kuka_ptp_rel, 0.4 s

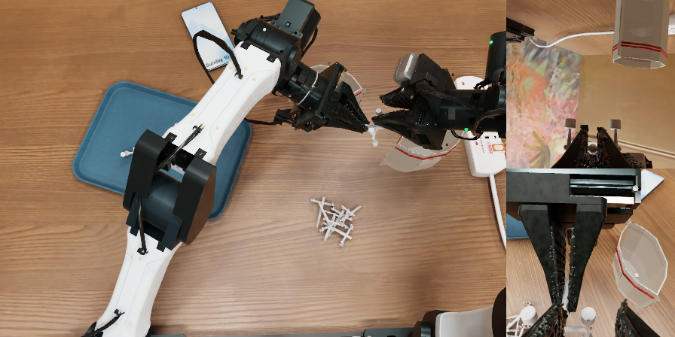R joints -10 92 75 -54 -50 -65, 353 -174 216, 33 72 -61, 91 -42 -1, 28. L joints -32 137 125 -65 65 -107, 346 -141 183, -39 -83 -41, 91 -41 -4, 4. Camera 30 40 900, 32 -1 -95, -3 -100 0

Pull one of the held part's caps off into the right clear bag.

R: PTP_REL {A1 0.02, A2 0.01, A3 -0.01, A4 0.10, A5 -0.01, A6 0.08}
R: GRIP(27.5)
L: GRIP(0.0)
